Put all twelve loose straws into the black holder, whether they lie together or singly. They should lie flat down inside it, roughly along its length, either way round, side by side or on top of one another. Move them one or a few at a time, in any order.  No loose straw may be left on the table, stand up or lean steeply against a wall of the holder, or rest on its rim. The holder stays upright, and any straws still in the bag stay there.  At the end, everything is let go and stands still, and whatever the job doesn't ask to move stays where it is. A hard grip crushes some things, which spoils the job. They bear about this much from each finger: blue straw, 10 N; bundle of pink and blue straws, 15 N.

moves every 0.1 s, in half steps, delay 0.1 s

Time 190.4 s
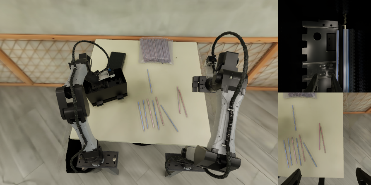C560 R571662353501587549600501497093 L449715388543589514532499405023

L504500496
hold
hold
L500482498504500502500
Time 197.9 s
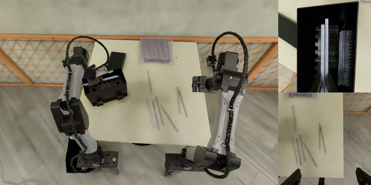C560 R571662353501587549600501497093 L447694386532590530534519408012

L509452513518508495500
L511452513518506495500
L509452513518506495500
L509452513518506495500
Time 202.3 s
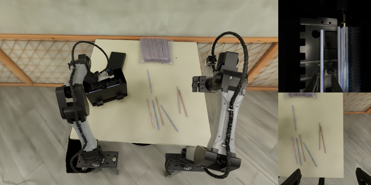C560 R571662353501587549600501497093 L448715387543589513532499405024

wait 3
L498482500504500502500
L498468500508500503500
L496448502512500505500
L496428502519498508500
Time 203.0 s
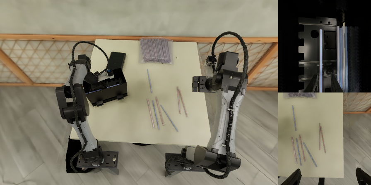C560 R571662353501587549600501497093 L448715387543589513532498405024

L494390502529498512500
L492360505538496517500
L494340504540484519500
L495332506540472521500
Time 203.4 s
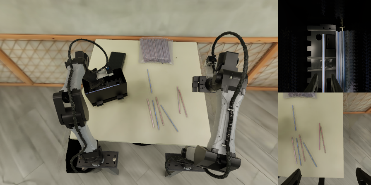C560 R571662353501587549600501497093 L448703387541588523532510406024

L531360483527440514535
L567390460516416505535
L602440443507406493519
L610474445507400485500
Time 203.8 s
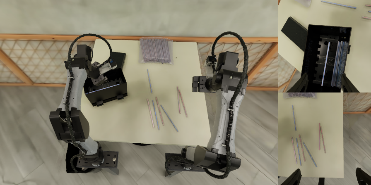C560 R571662353501587549600501497093 L457684381529587540549523416058

L605510457506400481500
L604528467510402477500
L602538475514404475500
L603540481518404472500
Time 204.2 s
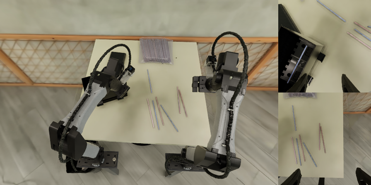C560 R571662353501587549600501497093 L480690367518589542575515436058

L601544487522404470500
L602556491522406470500
L598578492520404470500
L595588490518404472500
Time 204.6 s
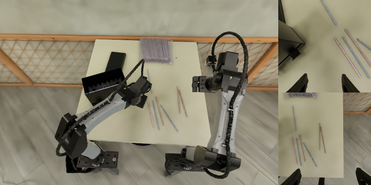C560 R571662353501587549600501497093 L499703358509588547593509465058

L590592496520406474500
L589594503522410474500
L572582516524432478500
L558570525525454482500
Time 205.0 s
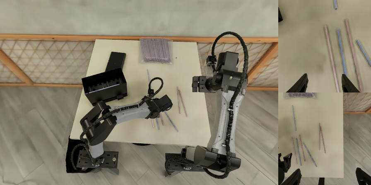C560 R571662353501587549600501497093 L513725351494589545600507501058

L533542529523472488500
L518526529521484492500
L508512525520490496500
L502508522520494498500
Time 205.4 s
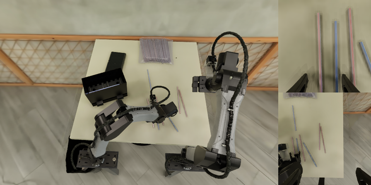C560 R571662353501587549600501497093 L518736351492588546599502513058

L496508520516494503500
L493510517516494505500
L493506517515494507500
L493504513513496507500
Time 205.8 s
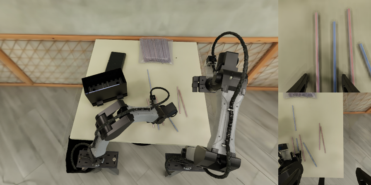C560 R571662353501587549600501497093 L518738352493587548599500514058

L491506513513496507500
L491506511510496505500
L491506511510496505500
L491506511510496505500
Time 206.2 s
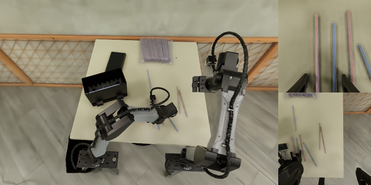C560 R571662353501587549600501497093 L518737352493587549599500514058

L493506509510496505500
L493506507508496505500
L492506505504496506500
L492506501
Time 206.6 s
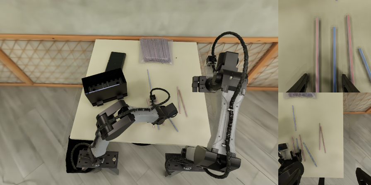C560 R571662353501587549600501497093 L518737354492585552599500515058

L494506499
L496504498
L496504498
L496504498
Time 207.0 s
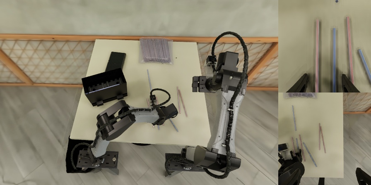C560 R571662353501587549600501497093 L518737354491584554599500516058

L496504498498500502460
L496504498498500502460
L496504496496500502471
L498504496496502500491
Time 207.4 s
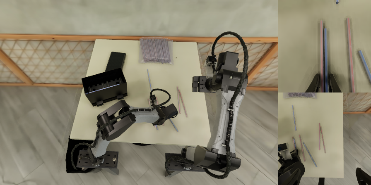C560 R571662353501587549600501497093 L518737354490583555599501516018

L498504494496502500495
L499504494
L499504494
L499504494
L506480501499494492500
L513456507505488486500
L493414507505494486500
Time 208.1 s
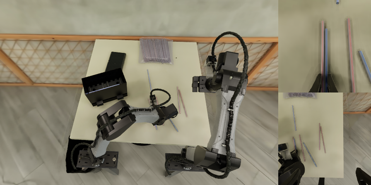C560 R571662353501587549600501497093 L518737354490583554599501517012

L472374506507502489500
L449334512510538495500
L435312519510570501500
L421324521509600511500
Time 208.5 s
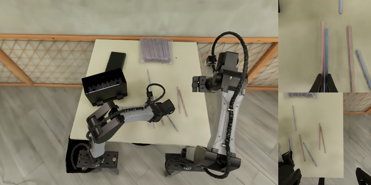C560 R571662353501587549600501497093 L512725354495585552599499511012

L424340523506618522500
L423366519506630528500
L425380512507638530500
L422378527516628521500
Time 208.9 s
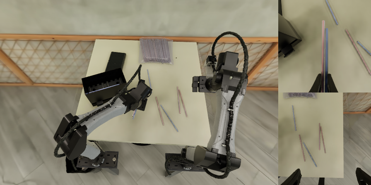C560 R571662353501587549600501497093 L495705358513588546593505464012

L421366543525616510500
L411372558534604503500
L405382568538598503500
L400416577540590503500
